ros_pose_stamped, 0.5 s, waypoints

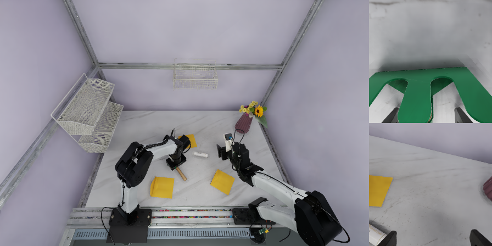R 337 -190 147, 89 16 -42, 24 -96 14, 74. L 266 86 15, 0 -1 -100, 59 -80 1, 54. Camera -127 54 882, 65 -2 -76, -1 -100 1
right_pose: {position: {x: 0.3366, y: -0.1900, z: 0.1472}, orientation: {x: -0.830, y: -0.138, z: -0.540, w: 0.008}}
right_gripper: {position: 0.0741}
left_pose: {position: {x: 0.2659, y: 0.0856, z: 0.0147}, orientation: {x: 0.950, y: 0.313, z: -0.001, w: 0.005}}
left_gripper: {position: 0.0541}

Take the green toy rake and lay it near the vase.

right_pose: {position: {x: 0.3366, y: -0.1900, z: 0.1472}, orientation: {x: -0.830, y: -0.138, z: -0.540, w: 0.007}}
right_gripper: {position: 0.0733}
left_pose: {position: {x: 0.2629, y: 0.0878, z: 0.0132}, orientation: {x: 0.950, y: 0.313, z: -0.004, w: -0.001}}
left_gripper: {position: 0.0547}
